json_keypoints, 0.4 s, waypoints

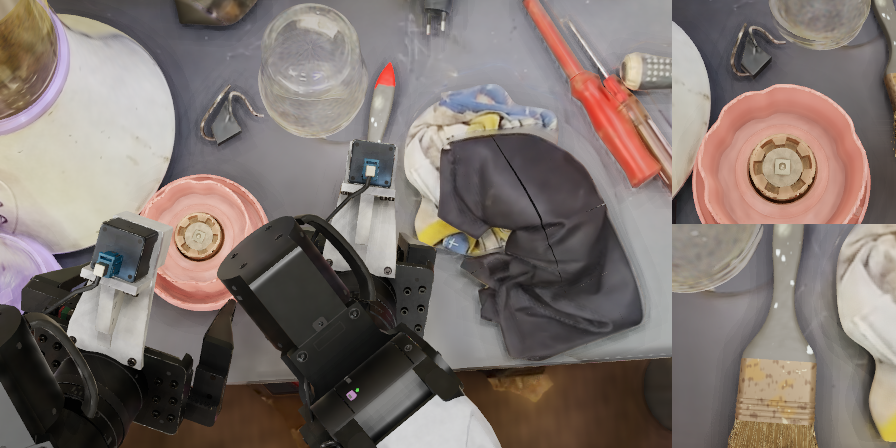R 324 -31 69, 59 -16 -79, -27 -96 -1, 59. L 298 118 124, 64 -35 -68, -46 -89 2, 95. Camera 193 9 824, 19 -3 -98, -14 -99 0
{"right": {"points": [253.6, -11.9, 164.3, 334.9, 7.1, 69.5, 313.7, -68.6, 68.7]}, "left": {"points": [220.6, 160.4, 205.4, 271.5, 67.5, 125.1, 324.1, 169.3, 122.4]}}

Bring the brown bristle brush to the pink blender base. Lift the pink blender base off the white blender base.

{"right": {"points": [279.5, -12.5, 137.2, 363.3, 5.6, 44.7, 341.3, -69.2, 42.9]}, "left": {"points": [253.7, 146.7, 158.8, 306.1, 52.0, 81.5, 360.8, 152.6, 80.2]}}
